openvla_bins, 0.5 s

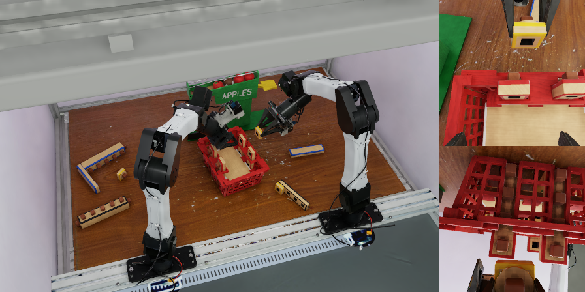R 142 -53 1425, -76 62 18, 46 72 -53, 30. L 34 -34 1395, 62 25 74, 43 68 -59, 71. Camera 1164, 1 -67 -74

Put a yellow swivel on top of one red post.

120 130 139 124 129 129 0 128 128 128 128 128 128 202
